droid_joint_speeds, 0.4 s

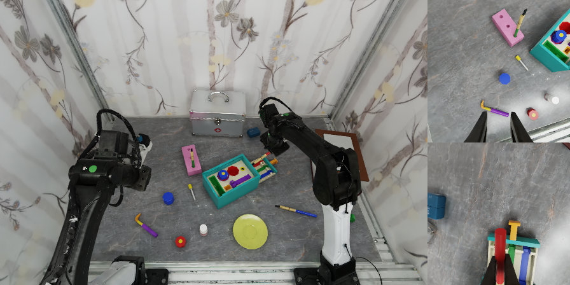R joints 19 122 107 -59 15 75, 458 -192 109, 30 -16 -94, -83 -54 -17, 10. L joints -4 62 74 -71 9 12, 243 267 264, 49 -16 -86, -33 -95 -1, 27. Camera -127 59 881, 63 -1 -78, -1 -100 0

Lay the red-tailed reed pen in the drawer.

[0.00, 0.02, -0.13, 0.14, 0.01, 0.01, 1.00, 0.00, 0.00, 0.00, 0.00, 0.00, 0.00, 0.72]
